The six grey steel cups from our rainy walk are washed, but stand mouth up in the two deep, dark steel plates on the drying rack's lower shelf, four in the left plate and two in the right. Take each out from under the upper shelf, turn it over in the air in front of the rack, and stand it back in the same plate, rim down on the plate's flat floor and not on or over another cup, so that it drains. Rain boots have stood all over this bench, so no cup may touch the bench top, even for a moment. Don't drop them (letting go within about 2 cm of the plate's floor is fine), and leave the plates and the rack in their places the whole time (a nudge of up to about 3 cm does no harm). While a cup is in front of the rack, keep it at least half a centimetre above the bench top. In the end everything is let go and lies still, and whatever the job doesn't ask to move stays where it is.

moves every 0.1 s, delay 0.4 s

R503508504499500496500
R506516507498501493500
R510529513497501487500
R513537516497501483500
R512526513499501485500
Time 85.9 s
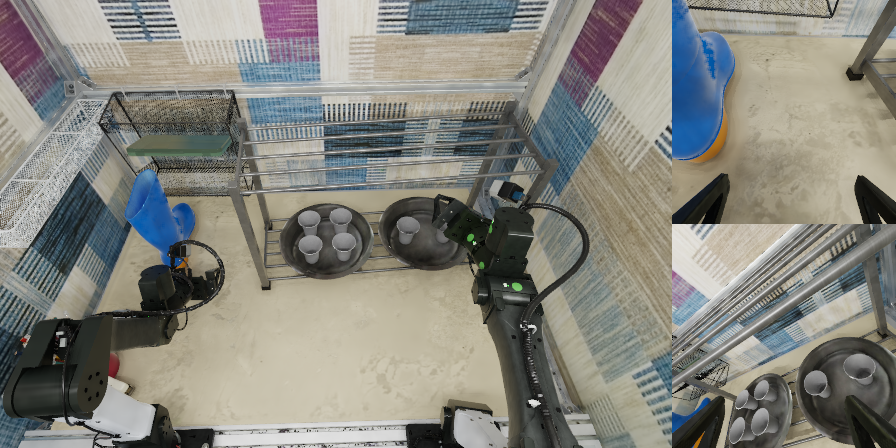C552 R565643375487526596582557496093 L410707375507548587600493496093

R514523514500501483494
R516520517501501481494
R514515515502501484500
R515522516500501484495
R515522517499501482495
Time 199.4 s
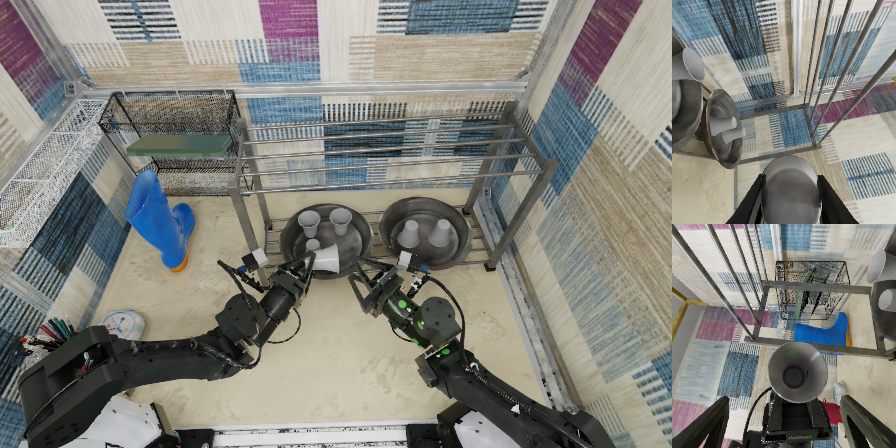C552 R511659347428488568495599512086 L490659354555490583509402483036

R501505502 L506517521500495528500
R501504502 L507517521500495531500
R501504502 L506521521499496533500
R501504502 L505523521498496534500
R501504501 L504524522498497534500
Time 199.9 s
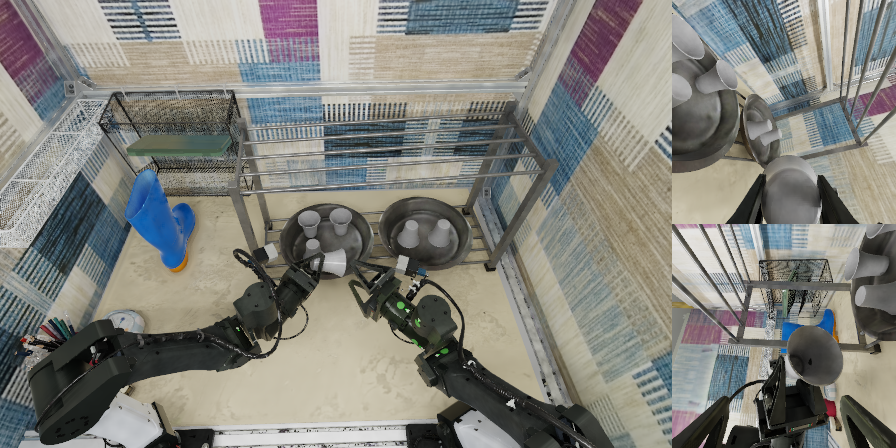C552 R510665348427496568498600505086 L493667359552507585535408486036

R501503501 L503524522497498535500
L503524523497499535500
L503524524497500535500
L503525526496501534500
L502526526496502534500
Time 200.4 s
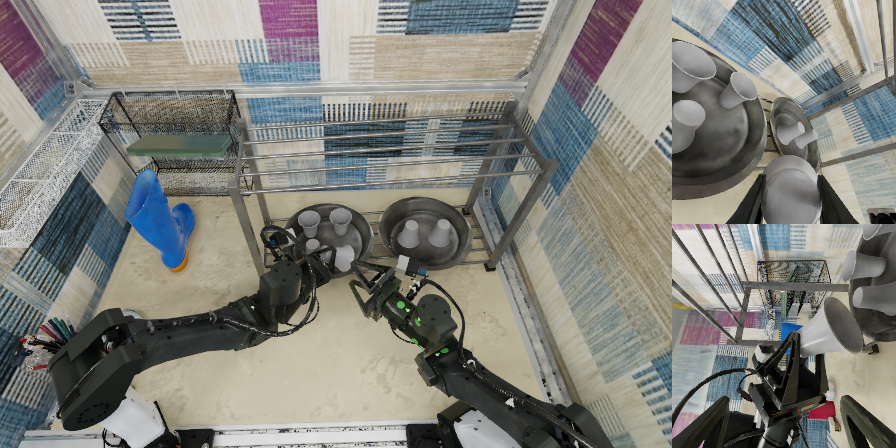C552 R510666348427497568499600504086 L498672367545524586565425487036

L502527527495503533500
L502527527495504533500
L502527526495505531500
L501529525494505530500
L500530522494505528500
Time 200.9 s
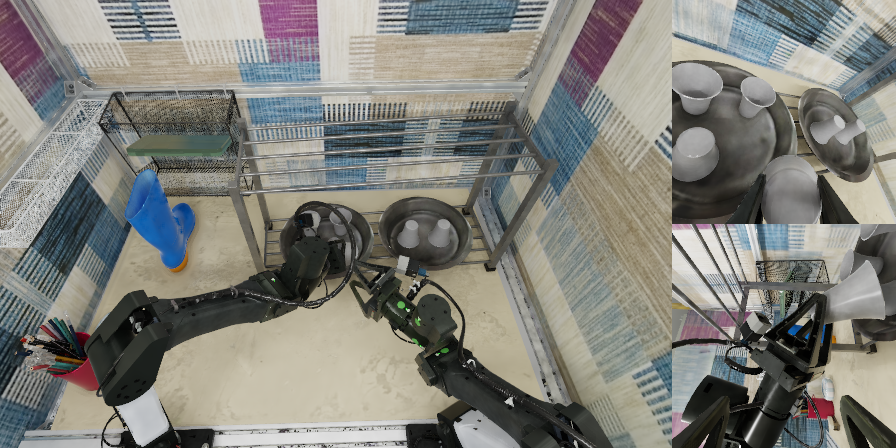C552 R510666348427497568499600503086 L502678377536542583587452487036

L500529521494506526500
L497523512495504520500
L496522510496504516500
L497521508497503513500
L499520510497503512500
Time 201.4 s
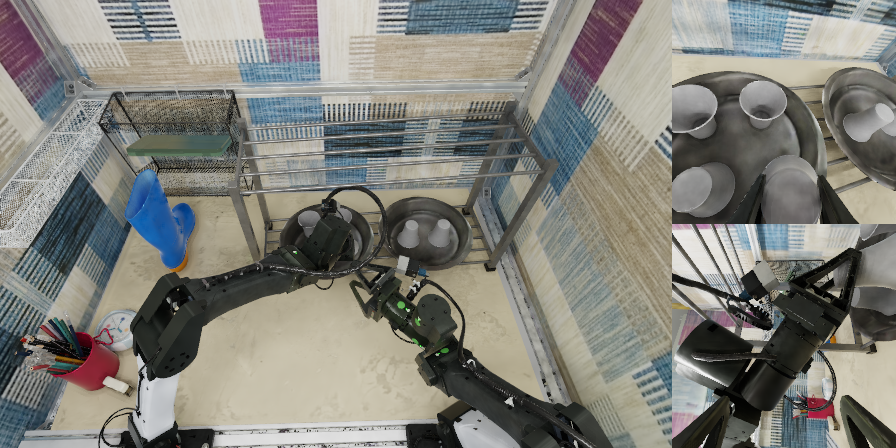C552 R510666348427497568499600503086 L506684387527555579596477483036

L499518508498502510500
L498517506498501508500
L498514504499501506500
L499513505500501504500
L499513505500500504500
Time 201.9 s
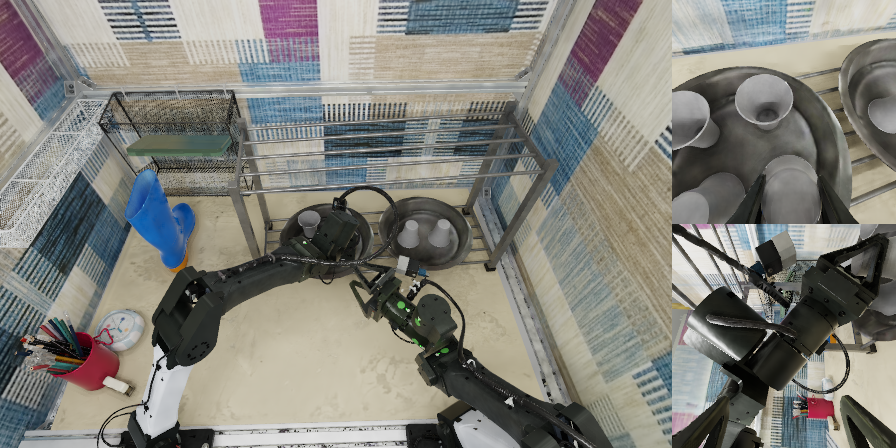C552 R510666348427497568499600503086 L506691391521562575597493479036

L499514506500500504500
L499514506500500503500
L499511505
L499506506
L500504505
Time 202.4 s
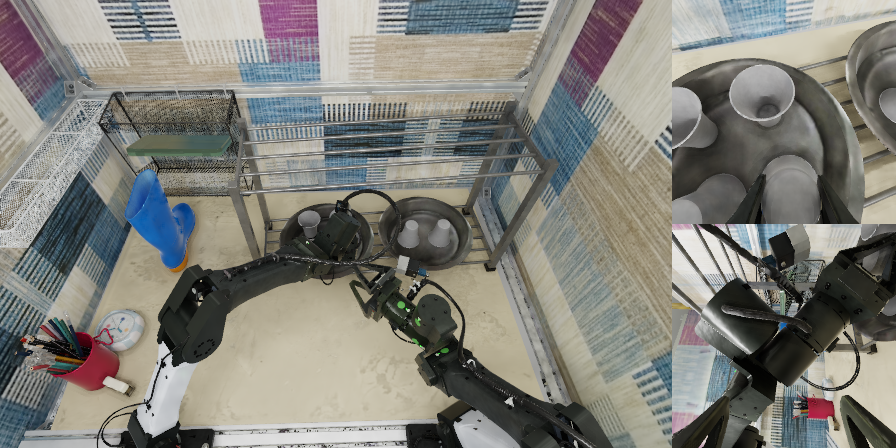C552 R510666348427497568499600503086 L506695392519565574597497477036

L500504505
L500504505
L500504505
L499503504
L499501504
L499498503
L499496503
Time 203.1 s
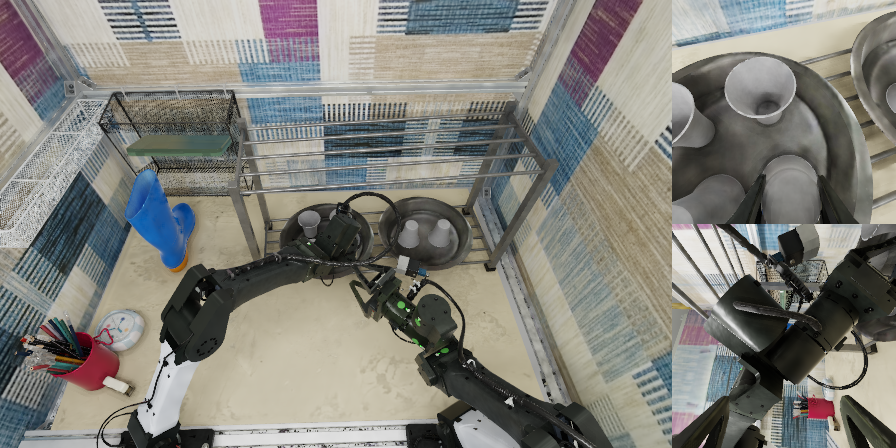C552 R510666348427497568499600504086 L506698392519566573597499476036

L500497502
L499498501
hold
hold
hold
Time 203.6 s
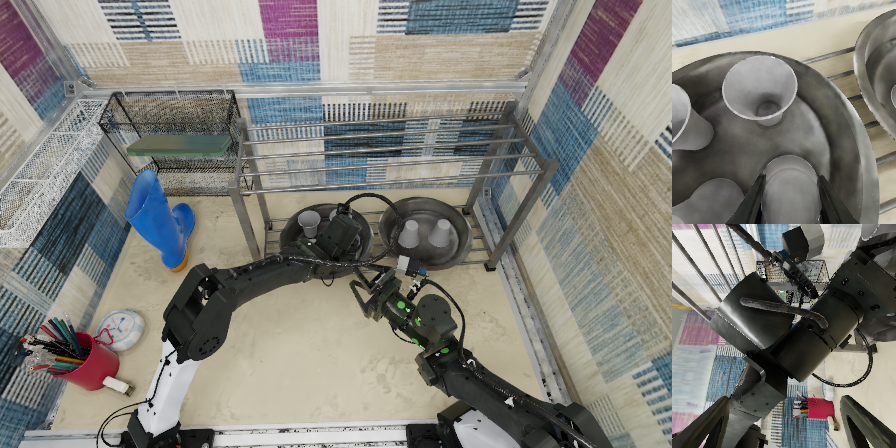C552 R511666348427497568499600504086 L506699393518566573597500476036

L500505499
L500508499
L500508499
L499509498
L498508498499500501526
L498508497499500501526
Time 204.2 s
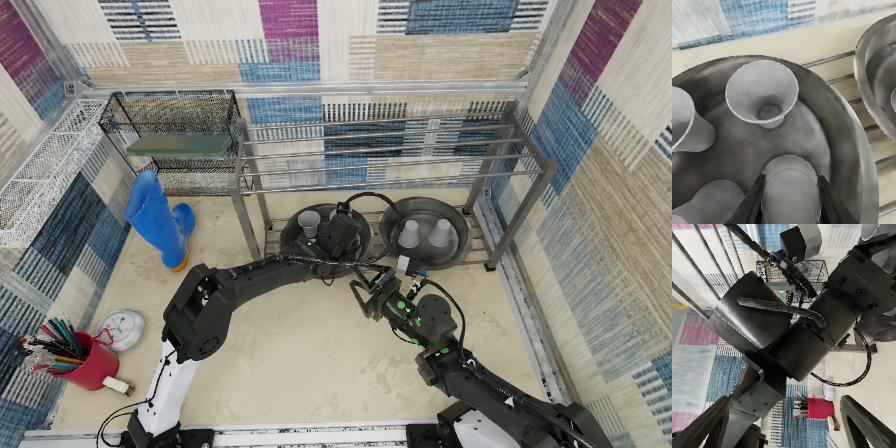C552 R511666348427497568499600504086 L506699393518565574597500477036

L498509497499500502517
L497510496
L497510496498500502500
L498509496
L499481497501500499500
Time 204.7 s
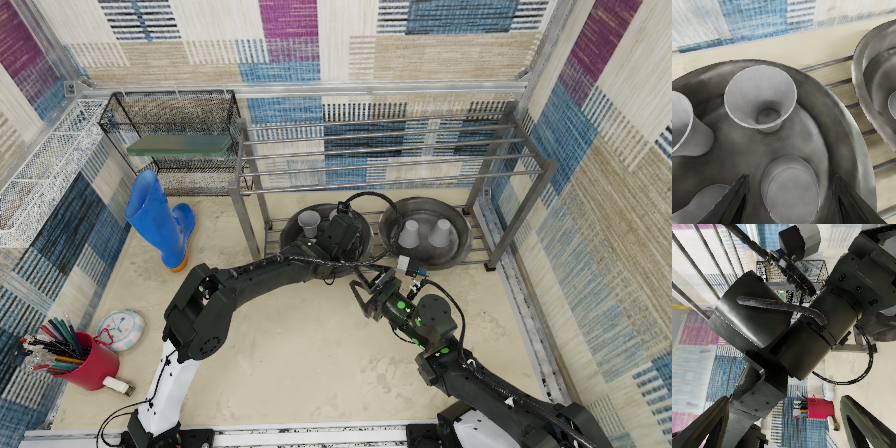C552 R511666348427497568499600504086 L507698394518564575597499477062

L500455498503500496500
L499442497504500496500
L498428498506500494500
L499444507506499495508
L498467515506497497508
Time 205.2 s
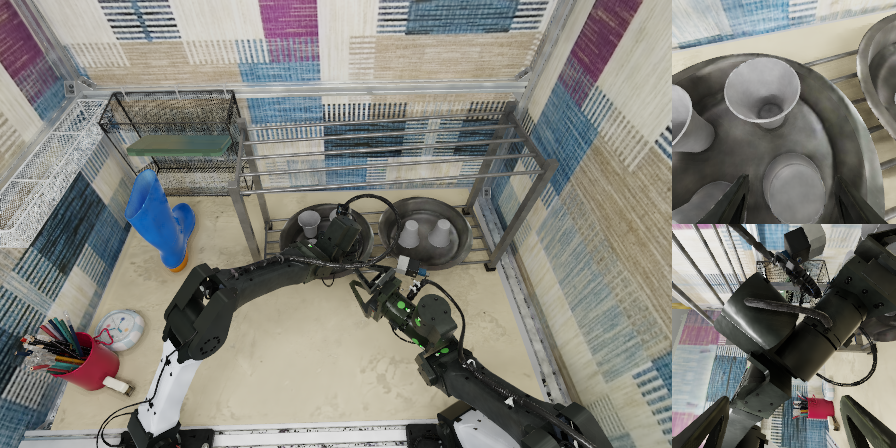C552 R511666348427497568499600504086 L506700393517565574597500477062

L498491518504497500500
L496503522504496501511
L497506524506496501511
L498500523508496499506
L501489521509497497500
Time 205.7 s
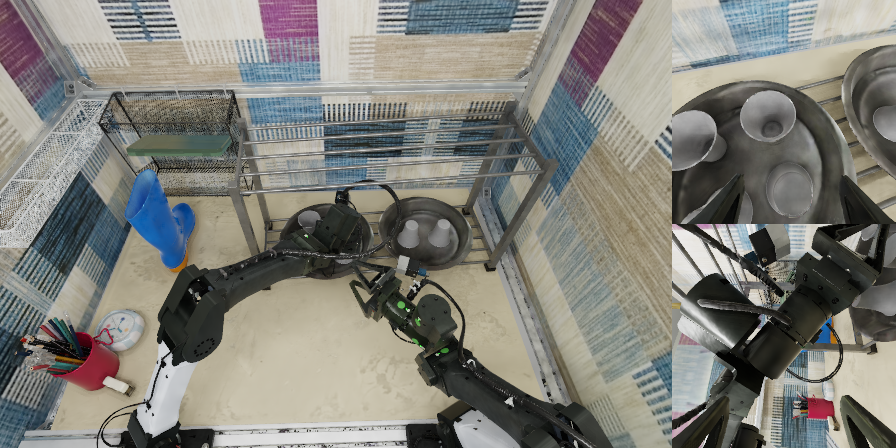C552 R511666348427497568499600504086 L506688395518561577598498478070

L502483519510497496500
L502484517509498496500
L502486516508498496500
L502489516507498497500
L501491515507498497500
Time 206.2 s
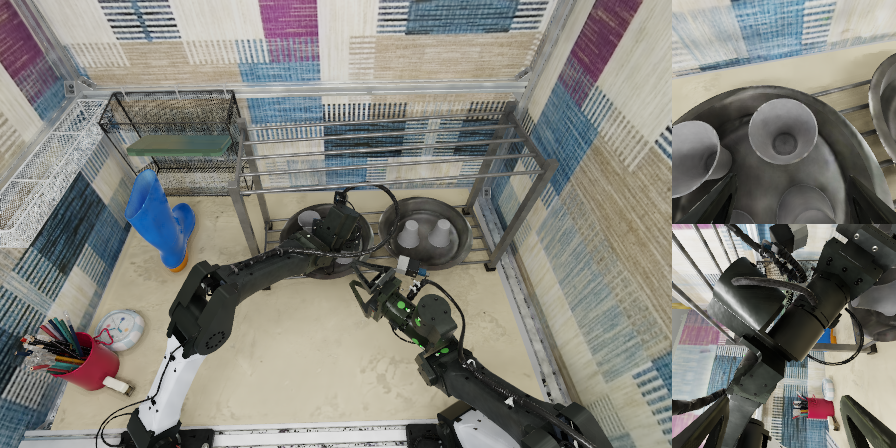C552 R511666348427497568499600504086 L504694402513558580598502483080

L501491514506498497500
L502489511506499497500
L502487508505499497500
L502488506504500498500
L502490505503500498500
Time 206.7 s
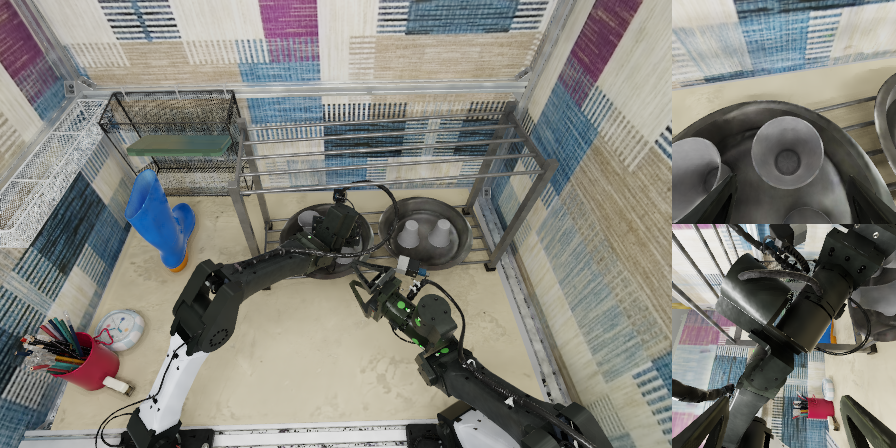C552 R511666348427497568499600504086 L504694406512553584599501485080

L502491504
L502492504
L501492503
L501493503
L501494502
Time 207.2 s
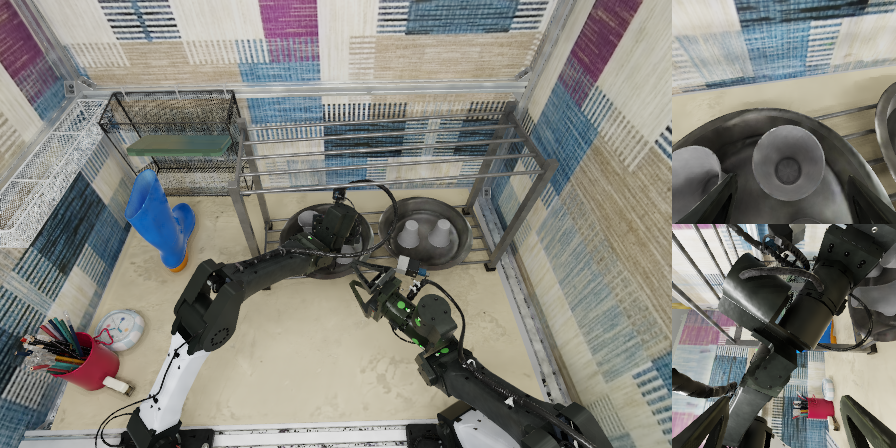C552 R511666348427497568499600504086 L504693407512550586599501486080

L501496502
L501498501
hold
hold
L500502499
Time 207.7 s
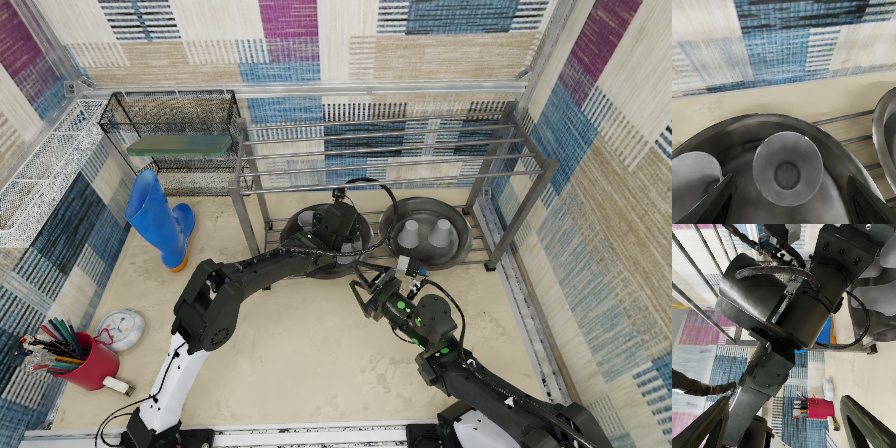C552 R511666348427497568499600504086 L504692408512549586599500486080

L500502499
L500502499
L500502499
L500502499
L500502499
L500502499
L502478492501499498494
L505454485503498496494
L508439478504497496495
L512424472505496494500
L510430475505497494500
L502460488502497496500
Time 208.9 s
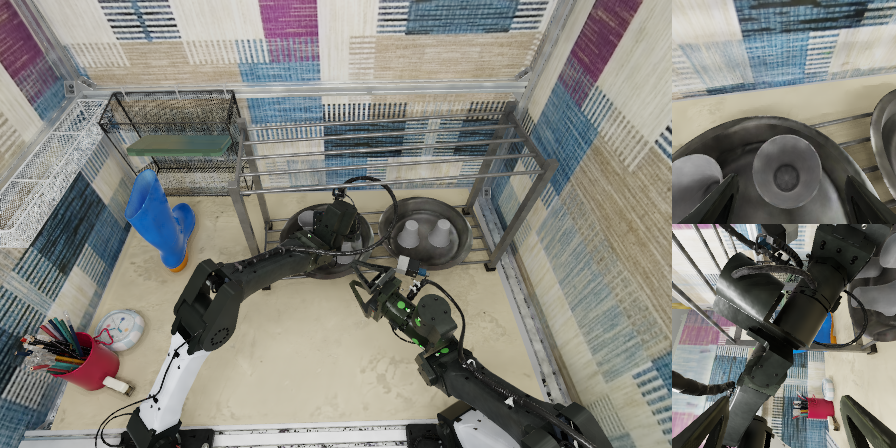C552 R511666348427497568499600504086 L504691409513548587599499486078

L493495501498498500500
L489522510494498503500
L491526511494499503500
L493531517492501504500
L495530520491503503500
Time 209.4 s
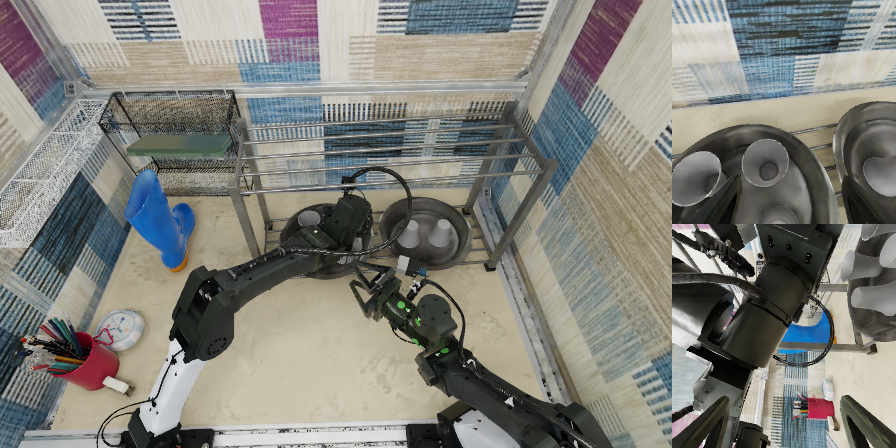C552 R511666348427497568499600504086 L510677402513545588599497487074

L497518517492503501500
L496518512493503501500
L497519506493504501500
L501518503494504501500
L502518501494504500500
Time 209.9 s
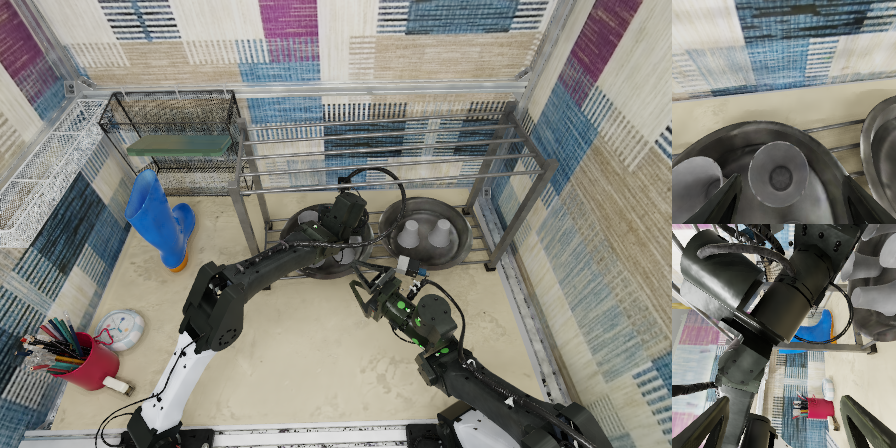C552 R511666348427497568499600504086 L506686410509551586599500490074

L502516501495503500500
L501513501496502500500
L501510502497502500500
L501507500498502500500
L501506500498502499500
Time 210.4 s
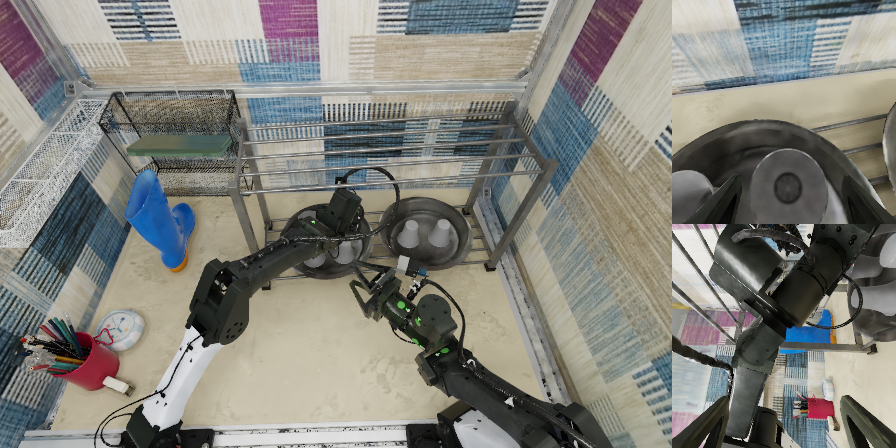C552 R511666348427497568499600504086 L505693413510556582599501488074

L501506501
L501509502
L501510503
L502509502
L502505501
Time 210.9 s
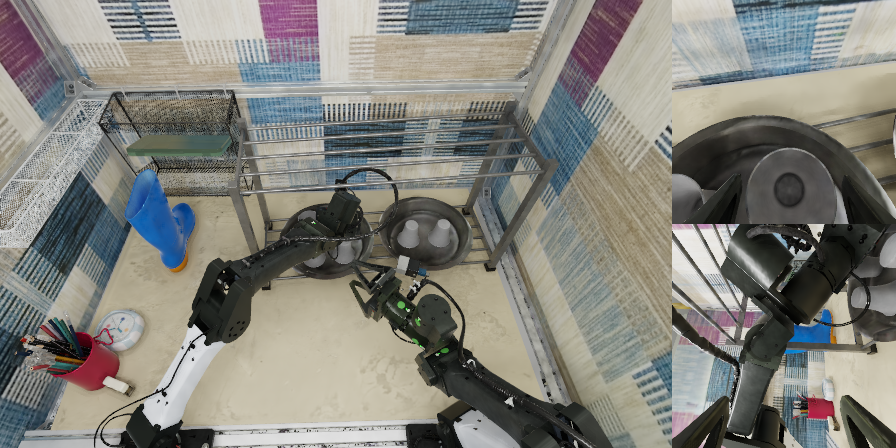C552 R511666348427497568499600504086 L505696414510558581599501487074

L503501500
L503498500
L503498500
L503498500
L502498500
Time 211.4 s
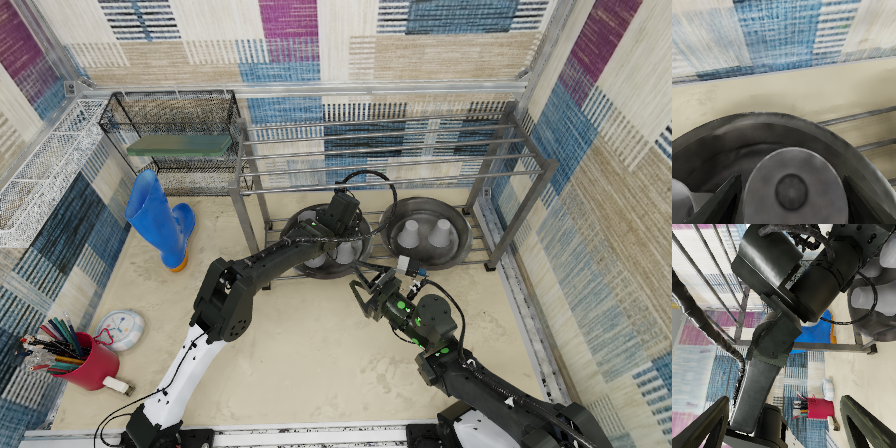C552 R511666348427497568499600504086 L504699415510559580599501487074

L501498500
hold
hold
hold
hold
L499499500499500501494
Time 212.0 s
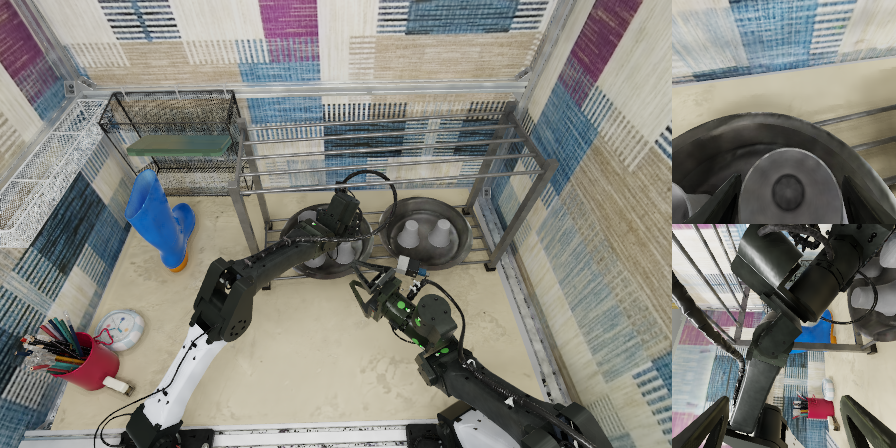C552 R511666348427497568499600504086 L505699415511559580599500486074

L499499500499500500494
L500499500499500500488
L500500499499500501488
L500500499499500501488
L500501499500500501488
L500501500500500500494
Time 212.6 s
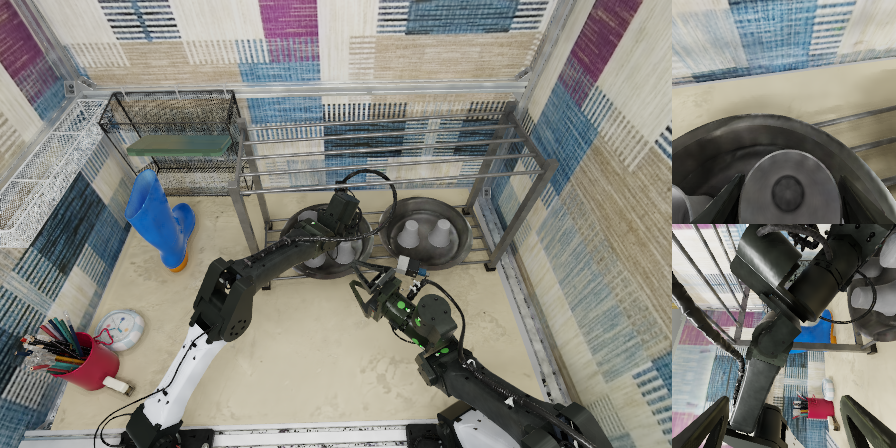C552 R511666348427497568499600504086 L505699415512559580599499486066

L501501500500500500494
L501501500500500500494
L501501500500500500504
hold
hold
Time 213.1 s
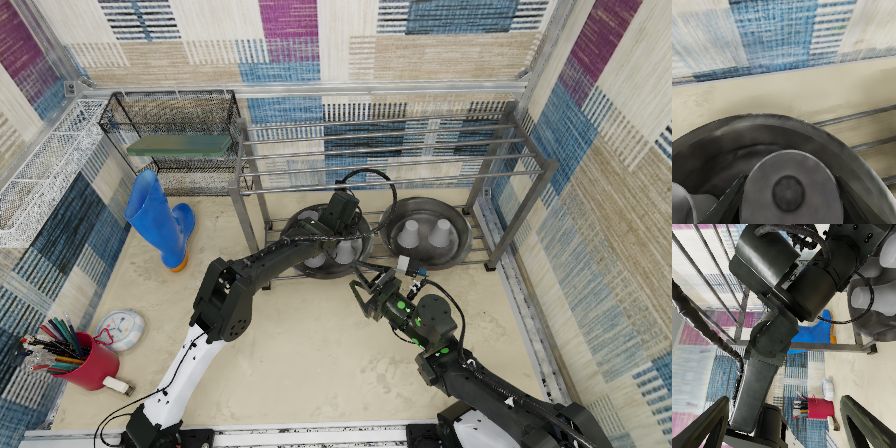C552 R511666348427497568499600504086 L505699415512559580599500486061

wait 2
R502504500499499499494 L500491500
R505508500498497498494 L500482500
R507513500497495497488 L500473499
R506517498496494496488 L499470498
R501516495496494496488 L498467494503499498500
R498511494497494497488 L497464490505499496500
R497508495498495498491 L496459488507498494500
R498506496498497498500 L500447485513498489500
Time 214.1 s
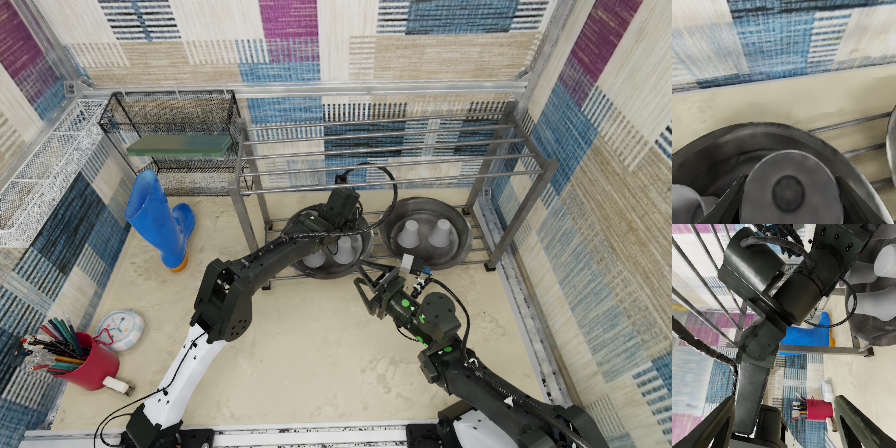C552 R513667350427497569500600504077 L505694416512558580599499486061

R498505497 L505436484519497484500
R498505497 L508431481522497480500
R498503498 L510429481524496476500
R499500498 L507427479522496474500
L503425477520497473500
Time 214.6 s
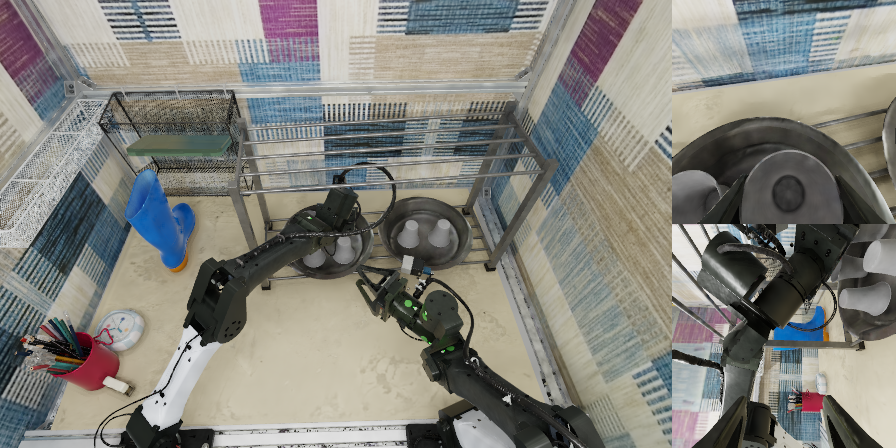C552 R514670349424501565502600501059 L504691412512558581599499486061

L497428472516498472500
L493433467512499472500
L490445461508500473500
L489456457505501475500
L489467454503502475500
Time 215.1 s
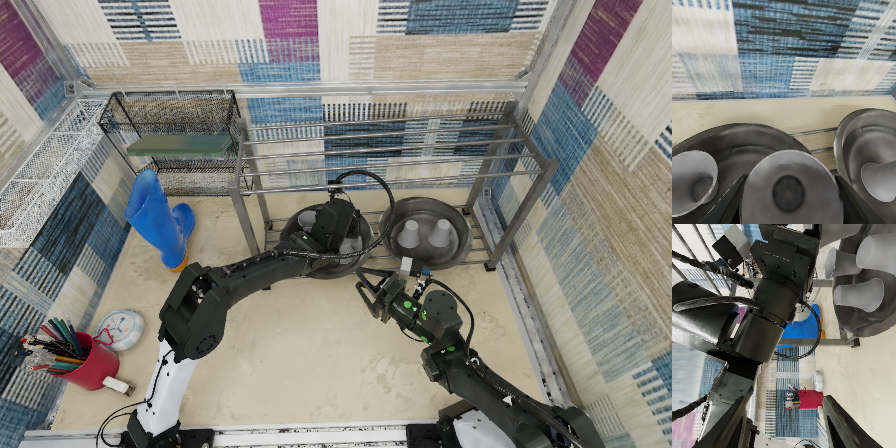C552 R513671349424503565503600499059 L507679403521540589597482485061

L489473453501502475500
L492475464501502479500
L493475464501501477500
L491476462501501475500
L489481457500501472500
